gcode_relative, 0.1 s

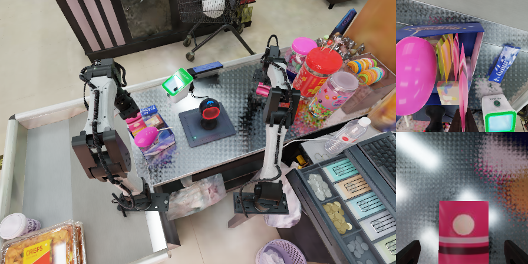R 603 -330 40, 43 -20 -88, -38 -93 3, 87. L 293 270 180, 14 -11 -98, 82 56 5, 4. Camera -162 14 845, 50 1 -87, 1 -100 0

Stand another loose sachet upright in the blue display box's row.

T1 G91 G1 X0.5 Y-1.0 Z-4.4 A-0.3 B-0.1 C-0.2 S82.6
T2 G91 G1 X0.2 Y0.5 Z-8.1 A-0.4 B0.6 C-0.2 S1.9
